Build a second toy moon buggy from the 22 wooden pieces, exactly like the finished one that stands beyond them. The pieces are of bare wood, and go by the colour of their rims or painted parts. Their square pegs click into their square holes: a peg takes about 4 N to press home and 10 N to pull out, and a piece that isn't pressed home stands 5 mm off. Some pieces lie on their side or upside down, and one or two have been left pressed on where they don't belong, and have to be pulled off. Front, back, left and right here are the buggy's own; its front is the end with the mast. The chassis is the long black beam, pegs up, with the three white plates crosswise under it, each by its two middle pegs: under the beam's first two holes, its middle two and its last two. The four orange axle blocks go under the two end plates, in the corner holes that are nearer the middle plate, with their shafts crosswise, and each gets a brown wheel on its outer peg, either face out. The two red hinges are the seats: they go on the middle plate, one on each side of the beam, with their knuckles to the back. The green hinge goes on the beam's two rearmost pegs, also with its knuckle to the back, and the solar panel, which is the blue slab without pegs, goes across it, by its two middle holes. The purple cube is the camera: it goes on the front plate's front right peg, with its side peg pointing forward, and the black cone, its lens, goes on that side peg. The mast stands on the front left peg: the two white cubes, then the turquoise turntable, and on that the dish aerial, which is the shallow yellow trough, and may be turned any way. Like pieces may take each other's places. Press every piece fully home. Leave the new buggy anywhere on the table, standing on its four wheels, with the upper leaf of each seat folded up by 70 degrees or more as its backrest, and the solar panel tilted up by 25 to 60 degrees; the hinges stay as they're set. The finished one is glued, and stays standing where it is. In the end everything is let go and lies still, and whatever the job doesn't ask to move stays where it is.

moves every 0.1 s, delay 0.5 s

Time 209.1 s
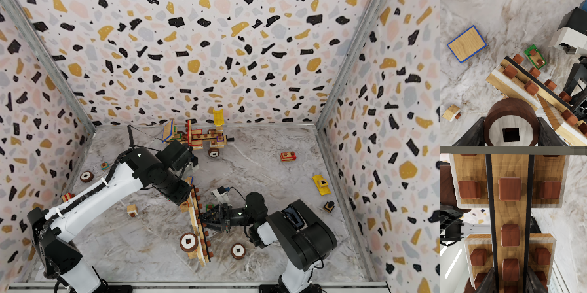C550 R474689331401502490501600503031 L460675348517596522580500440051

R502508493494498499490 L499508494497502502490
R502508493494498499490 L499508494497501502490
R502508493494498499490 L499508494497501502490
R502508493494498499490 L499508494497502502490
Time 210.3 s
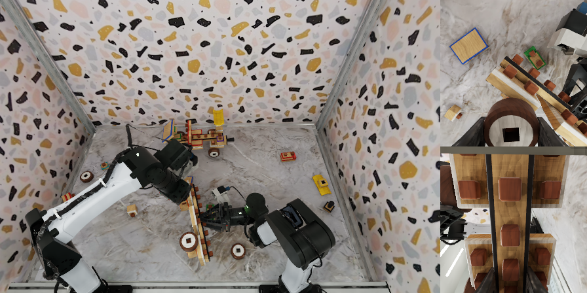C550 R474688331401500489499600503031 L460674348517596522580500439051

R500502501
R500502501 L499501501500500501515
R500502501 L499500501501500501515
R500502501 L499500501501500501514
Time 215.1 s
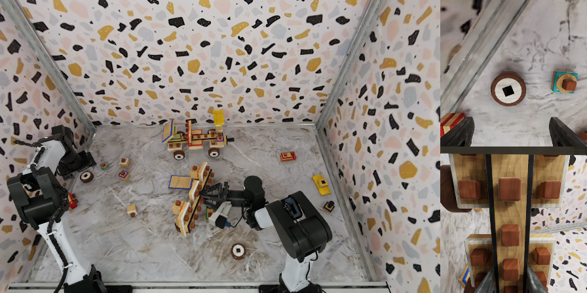C550 R473689354400502509499401514031 L347709395486597520580499560079

R502495501504500501490
R502495501503500501490
R501496501
R501497500
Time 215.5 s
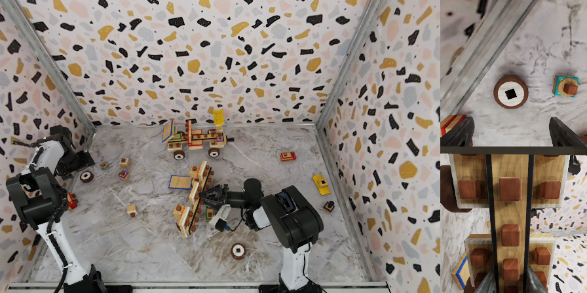C550 R473690355400501509500400502031 L346708395485597521579499562079

R500498500
hold
hold
hold
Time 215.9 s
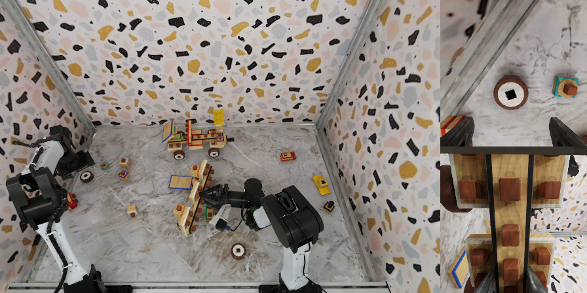C550 R473689355401500510500400499031 L346709395485597521579499562079

L500507501
L498515502500503500500
L496524504500503500500
L494530507500503500500
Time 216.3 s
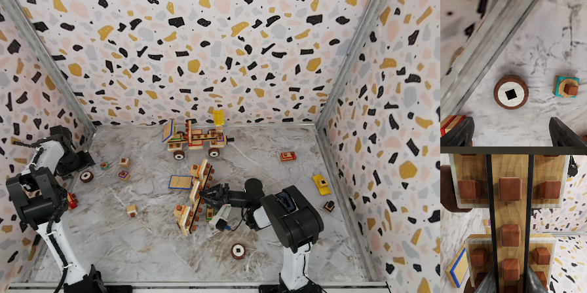C550 R473689355401500510500400499031 L346709395485597521579499562079

L494531508500503500500
L495528507
L496520506
L496514506
L497508505
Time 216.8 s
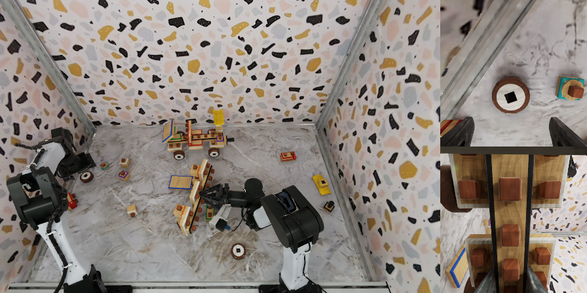C550 R473689355401500510500400499031 L345714395486597521579498561079

L498506503
L499505501499502501488
L499505500499502500488
L499505500499502500493
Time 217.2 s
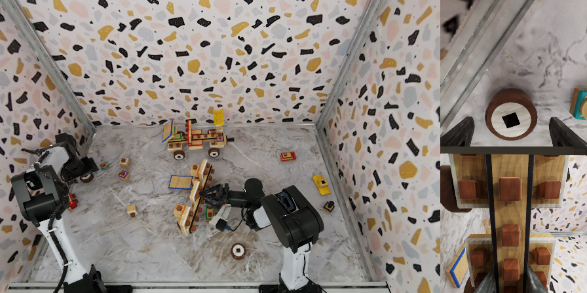C550 R473689355400500510500400499031 L344721396486597521580498560079

L500505500
L499502501
hold
L500499501500500500492
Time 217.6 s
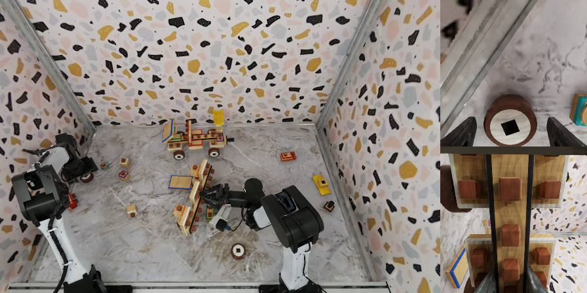C550 R473689355400500510500400499031 L344721397486597522580498560068

L500499501500499500492
L500498501500499500495
L500498501
L500498501
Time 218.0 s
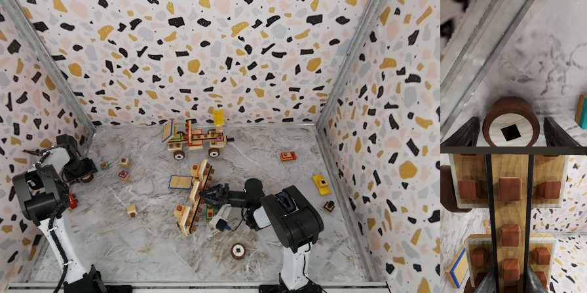C550 R473689355400500510500400499031 L344723397486597521581499559068

L500497501
L500498501501500500460
L500498501501500500460
L500499500500500500460
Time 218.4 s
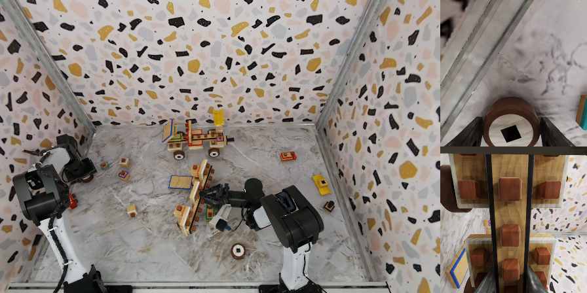C550 R473689355400500510500400499031 L344723397486597521581499559060

L500499500500500500460
L500499500500500500460
hold
hold
hold
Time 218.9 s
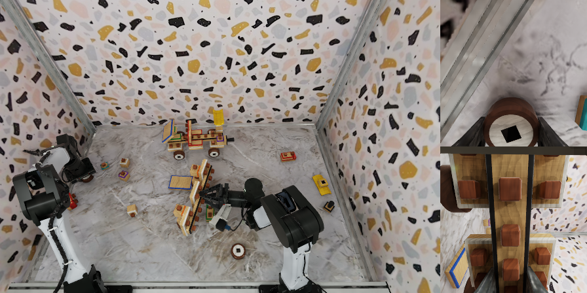C550 R473689355400499510500400499031 L344723397486597521581499559051

hold
L499488502
L499477503501500501490
L498456505
L498441504502500501490
L510426503502502501490
L523421499501504501490
L550430495499510500490
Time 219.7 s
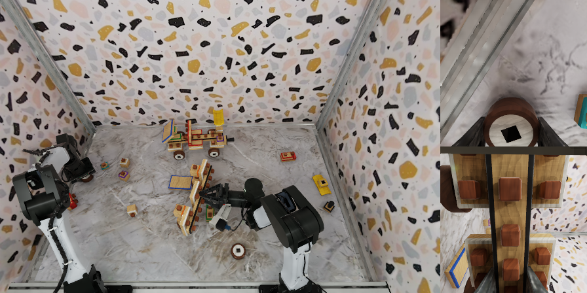C550 R473689355400499510500400499031 L343720398486597522581499559051

L573437494499514500490
L589447491498518500490
L591451490499519500490
L587455486501519501490
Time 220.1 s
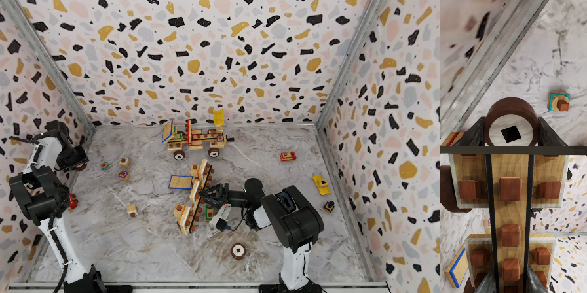C550 R473689355400499510500400499031 L342701402484595526581497558051

L583458482501519501490
L582462476501519501490
L582467471500520501490
L581472465500520500490
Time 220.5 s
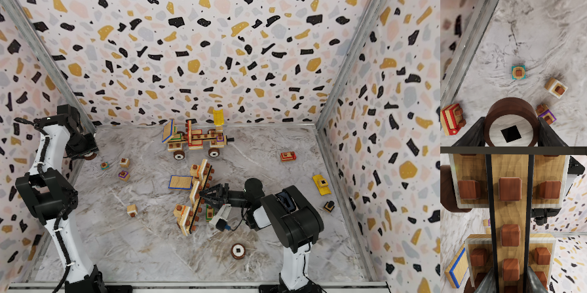C550 R473689355400499510500400499031 L367687402490596526591498542051

L578475459500520501490
L575478452499521501490
L573478450500521501490
L568480444500522501490
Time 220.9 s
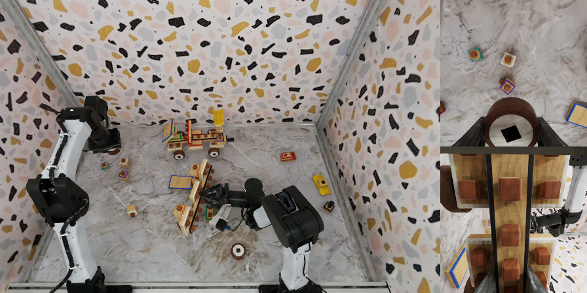C550 R473689355400499510500400499031 L396676398496596529598498521051

L564481440500522501490
L556483435500522501490
L552484433500522501490
L541487434500520501490
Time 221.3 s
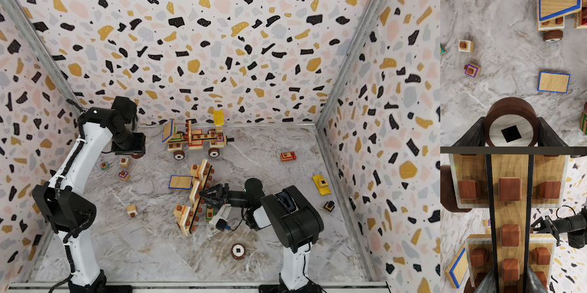C550 R473689355400499510500400499031 L423669386503596529600498496051

L534489438500519501490
L524493445500516501490
L519495450500514501490
L512497458500512501490
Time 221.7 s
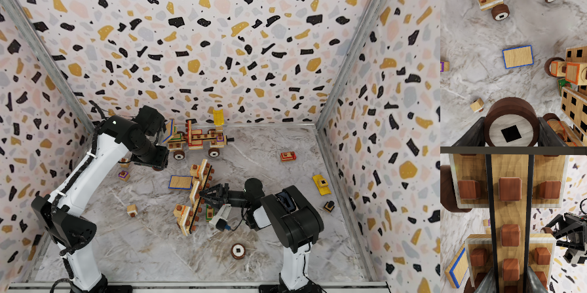C550 R473689355400499510500400499031 L445664367510596527595498469051

L508498463500510501490
L504500471500508501490
L502502476501506501490
L499512484501504500490
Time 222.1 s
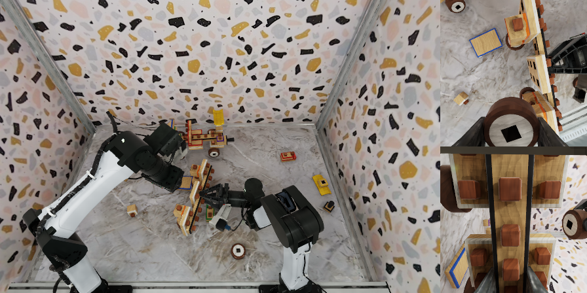C550 R473689355400499510500400499031 L456662348515596524587498450051

L499522489
L499524495
L502520499503501498490
L505509502504501497490
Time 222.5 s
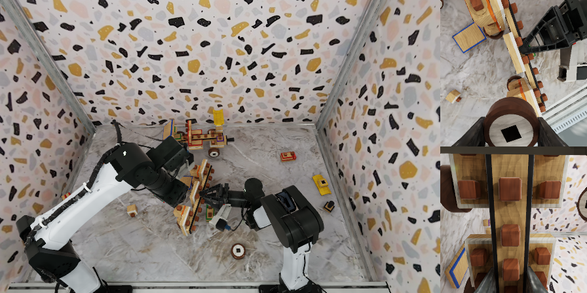C550 R473689355400499510500400499031 L459662339517596521581499442051

L505501501504501496490
L504497500504501497490
L501497498503501498490
L500498497503501498490
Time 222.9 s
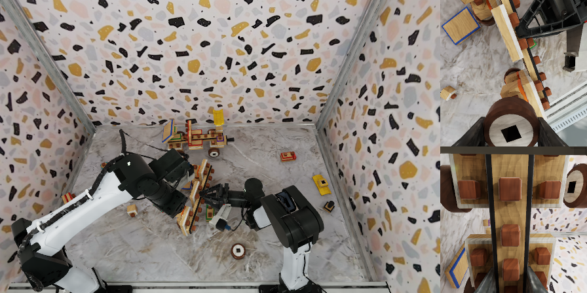C550 R473689355400499510500400499031 L458670336514597518580500440051

L499498497
L499498498
hold
hold
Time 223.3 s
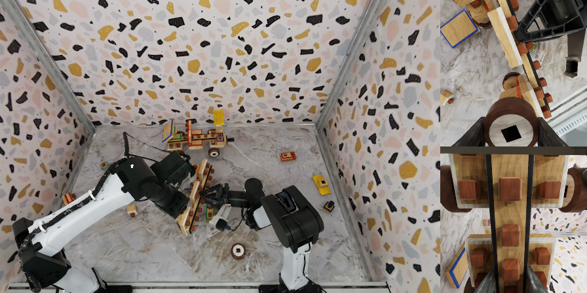C550 R473689355400499510500400499031 L459671337516597520580499440051

L500502501
hold
hold
hold
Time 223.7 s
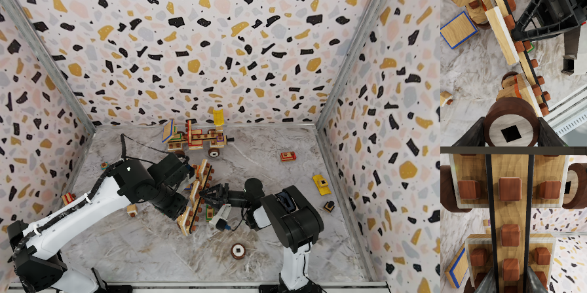C550 R473689355400499510500400499031 L459670336518596522580499440051

L502509502497500503490
L504518503496500505490
L504518503496500505490
L503514502496500504490
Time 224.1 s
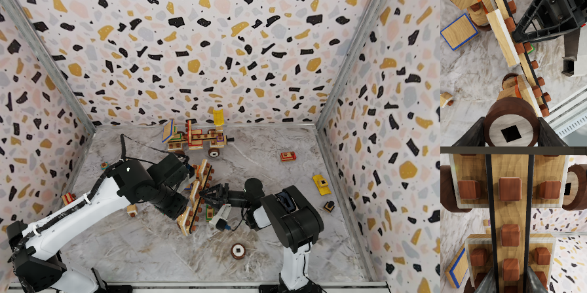C550 R473689355400499510500400499031 L459670336518596522580499440051

L502508501498500502490
L501506501
R500497500501500501490 L500508499497500502490
R500493500 L498511497497500503490
R499489500503500502490 L495514494496500504490
R499484501504500504490 L492518491495500505490
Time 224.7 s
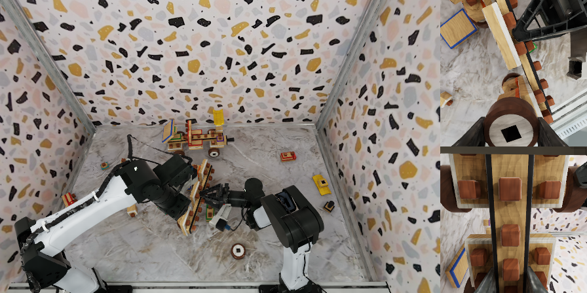C550 R474689355400500510500400499031 L459674337515597520580500440051

R499480501506500505490 L491517490494500505490
R499477501507500505490 L489516488493500505490
R500477501507500505490 L489515488493500506490
R499478501507500505490 L489515488493500506490
R500484500505500504490 L493510492495500504490
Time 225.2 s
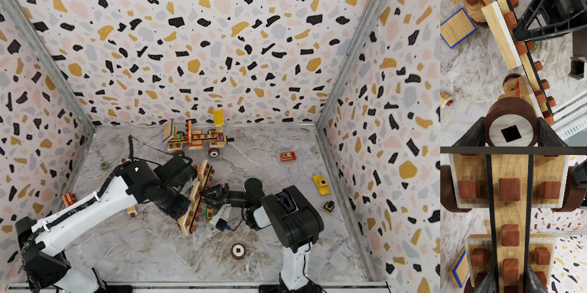C550 R474690355400500510500400500031 L459675337514597520580501440051

R500490500503500502490 L496505495496500503490
R500494500 L498500497498501501490
R500497500502500501490 L500495499499501500490
R500497499 L500495499
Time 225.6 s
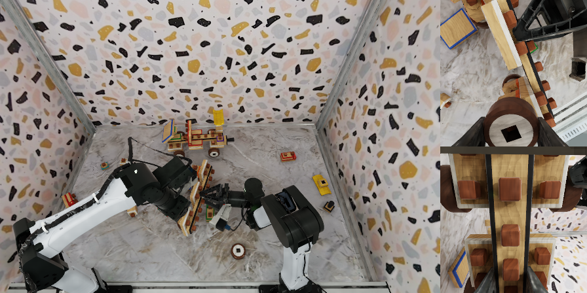C550 R474690355400500510500400500031 L459675337515596521580500440051

R500497499 L500495499
R500497500 L500495499
R500497500 L500495499
R500498500 L500496499
R500499499 L500496499
L500498499
hold
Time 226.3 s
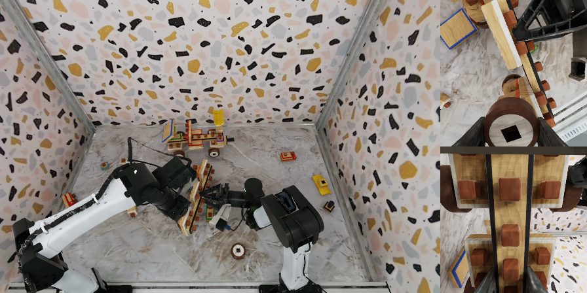C550 R473690355400500510500400500031 L459675337516596521580500440051

hold
R500502499
R500502499
R500502500 L500500499500500500515
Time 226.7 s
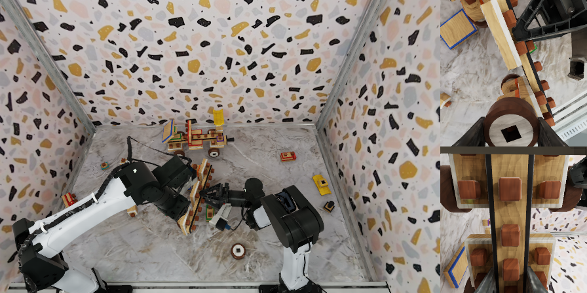C550 R473688355400499510501400499031 L459674337515597521580500440051

R500502500 L500500500500500500515
R500502500 L500500500500499500514
R500502500
R500502499
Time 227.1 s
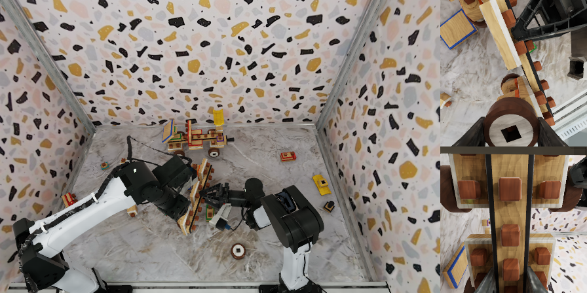C550 R473688355400499510501400498031 L459674336516597521580500440051

R500502499
R500502499
L499490499
L498479497
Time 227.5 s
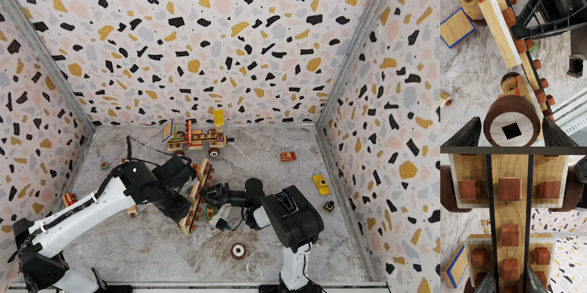C550 R473688355400499510501400497031 L459674336515597520580500440065

L496459494502500497500
L494447491503500495500
L496464494504500489500
L499485498506499484500
L500503500505500484500
L505502506506499484500
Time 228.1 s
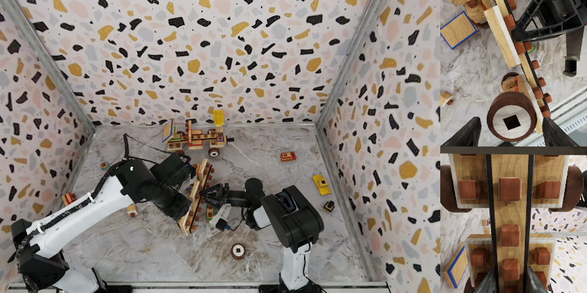C550 R473689355400499510501400498031 L460667336518596522580499440065

L510497510506500487500
L510495509505500491500
L507496507503500494500
L504497505502500495500
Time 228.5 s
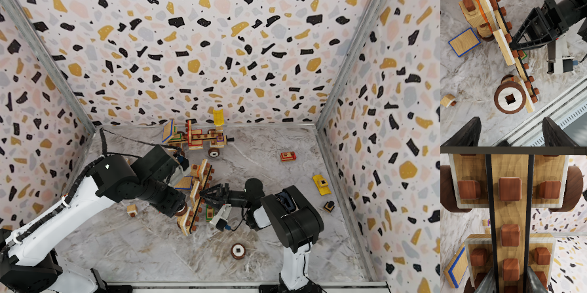C550 R474689355400499510501400498031 L458660334528592527579493439065

L502498504502500496500
L501499503501500497500
L501499502
L501498501
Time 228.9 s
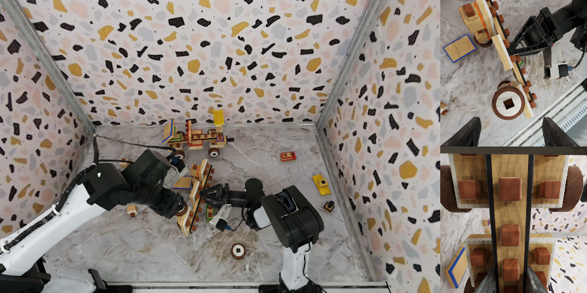C550 R474689355400499510501400498031 L459660335536588530579489439065

hold
hold
hold
hold
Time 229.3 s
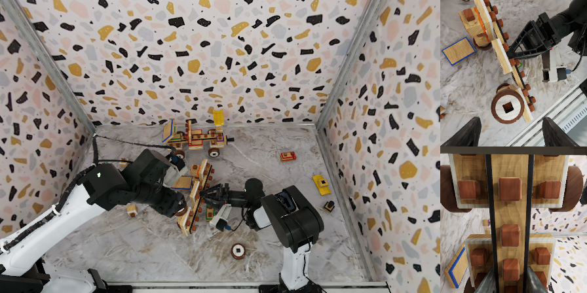C550 R474689355400499510501400498031 L460660336538587531579487440065

hold
R501497511495504499490 L505493499501504501514
R503494522490508498490 L510485498502508502514
R508486542481516497490 L524480495503519503508
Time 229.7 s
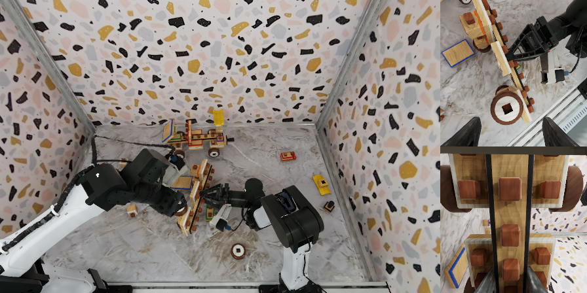C550 R474689355400499510501400498031 L460659336539587531578486439065

R513474560476523496490 L537480492504529505500
R524464571471531496490 L549491484505539507500
R533463570465535495490 L554499478506546509500
R544468557460537494490 L556506472507550508500
R551472545457538494490 L557509471508552507500
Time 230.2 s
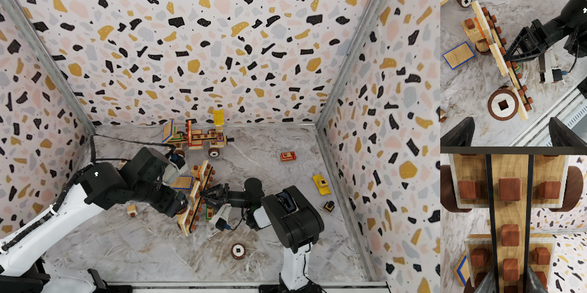C550 R474691358401504514498401510031 L462655337541586532575488435079

R560472525457540494490 L557521469508552506500
R566471509458540494490 L559532468508552505500
R573469486460541494490 L552553472506544505500
R576466470462542494490 L549566477504537504500
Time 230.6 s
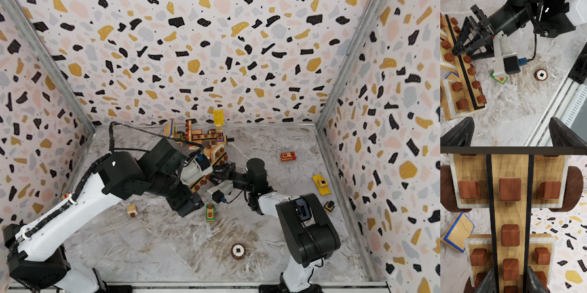C550 R483679379411516543502407537031 L479652333547586519543497410079

R576468450465540494490 L534577486501525504500
R573470437467539494490 L524584492499516504500
R568476425470536494490 L512582493498509504500
R564480418472534493490 L508575493498505502500
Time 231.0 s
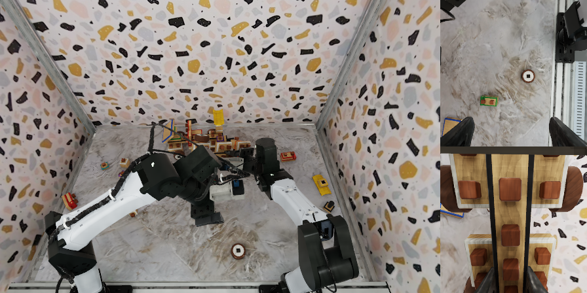C550 R502670386435542563519428567031 L496661325547588502495505400079

R556484416475530493490 L506561494498503500500
R550485416478527493490 L506552493498503500500
R540488425482522494490 L508538493498502499500
R533491434485519494490 L508530492
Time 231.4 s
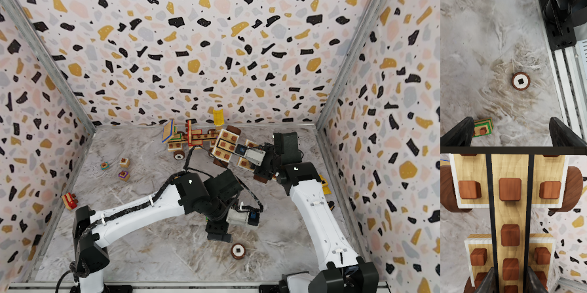C550 R524659371466566567544449574031 L500687322538592492475502403079

R524494449489514495490 L507520492
R517495462492510496490 L506514492498502500500
R511495477495506498490 L505510492497502501500
R507495488498504499490 L502511491497502502500
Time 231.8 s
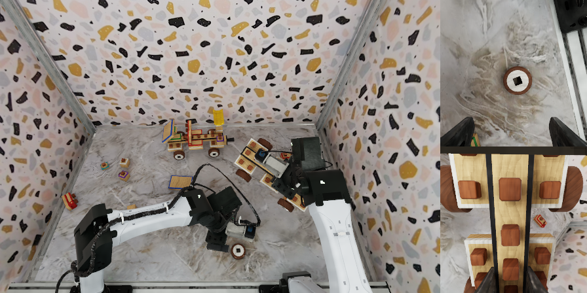C550 R539653347489581558562460568031 L499704321536593491474501403079

R504494494 L501511491496502503500
R502493497 L501511491497502503500
R501493498 L500510492497501503500
R501493498 L500504495
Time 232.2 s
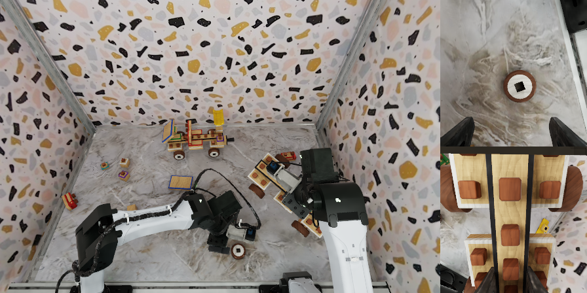C550 R545652334498587550568464564031 L500706321538592492474503404079

R501494499 L500500498
R501496499
R501498499
hold
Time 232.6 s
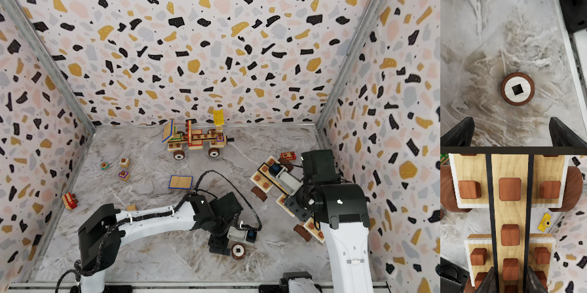C550 R546653333500587549569465563031 L501709320536593490472500404079

L501498501
L501498501
L501498501
hold
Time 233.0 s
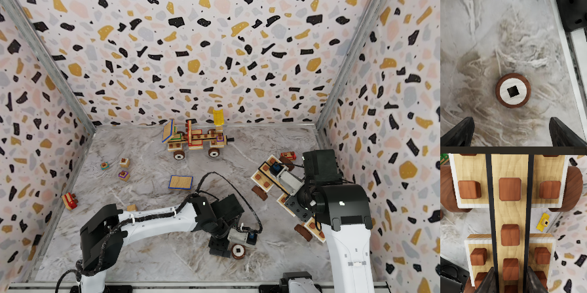C550 R546651333500587550569464563031 L500710319536593489472499404079

hold
L504506500
L508513498
L512521497
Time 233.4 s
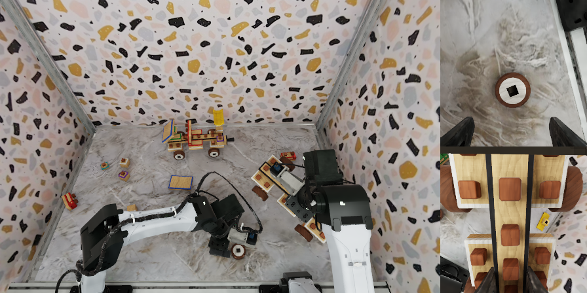C550 R546651333500587550569464562031 L500709319536593489472499404079

L515527496
L514525498
L512523499
L508517501
L505515501
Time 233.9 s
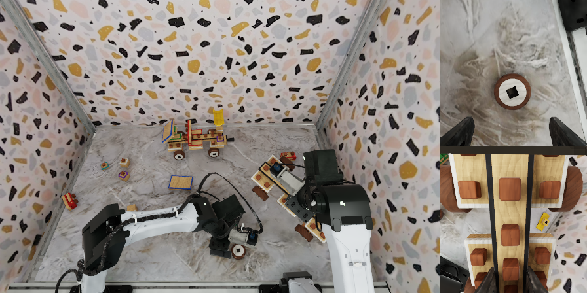C550 R546651333500587550569464563031 L501712318535593488472498404079

L502511500
L499509500
L498508499501500500488
L496508500501500500488
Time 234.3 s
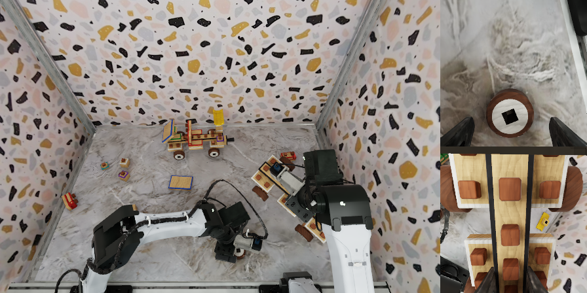C550 R546651333500587550569464563031 L505719317535593487472498404079

L496509499501500501493
L495508499
L497505500
L499503501
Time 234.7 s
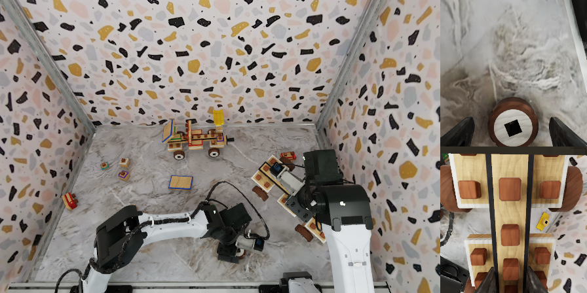C550 R546651333500587550569464563031 L507720317537592488472499404074

L499502501501500500492
L499501501501500500492
hold
hold
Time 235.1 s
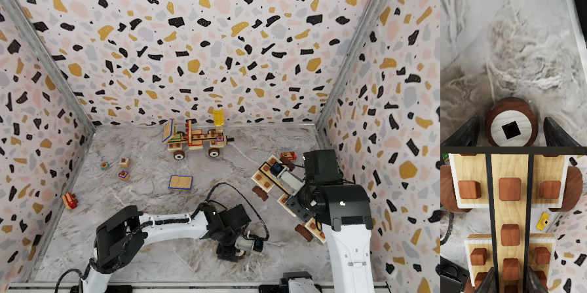C550 R546651333500587550569464563031 L506721317536592488472498404068

hold
hold
L501499500500500500460
L501499500500500500460
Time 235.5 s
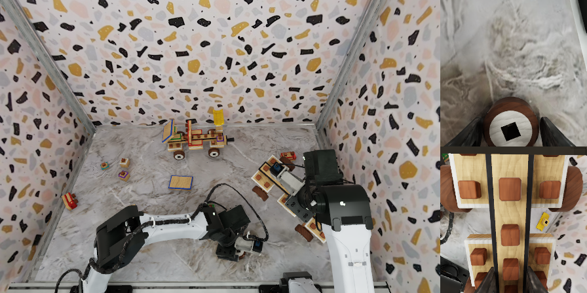C550 R546651333500587550569464563031 L506722317536592488472499404060

L500499500500500500460
L500499500500500500460
L500499500500500500460
hold
